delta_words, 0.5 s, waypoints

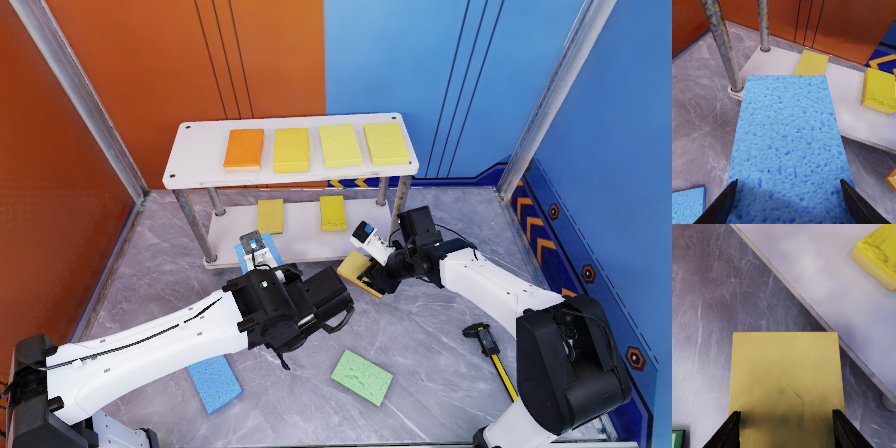R 72 681 441, -58 74 34, 54 4 84, 55. L -125 560 347, -32 54 78, 90 -7 42, 62. Camera 810, 0 76 65, 100 0 0

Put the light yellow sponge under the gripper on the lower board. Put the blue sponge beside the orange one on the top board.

R left 95 up 30 away 68 tipaway 7 cw 30 tipleft 3 close 40 L left 77 up 163 away 2 tipaway 8 cw 10 tipleft 7 close 41
